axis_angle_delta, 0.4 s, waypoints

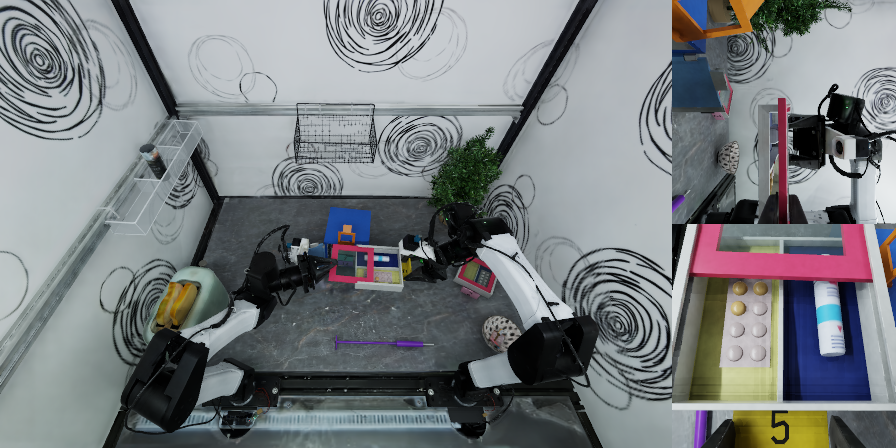R 260 -148 227, 4 68 -73, 100 -7 -1, 56. L 271 58 236, 33 -94 -3, 2 -3 100, 5. Camera -126 52 888, 64 0 -77, 0 -100 1

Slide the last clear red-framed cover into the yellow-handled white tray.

right position: 0.0 -0.1 -0.1; rotation: -0.94 0.27 -0.19 0.5; gripper: 4.1
left position: -0.6 -5.8 0.2; rotation: -0.60 -0.65 0.46 1.8; gripper: 0.0
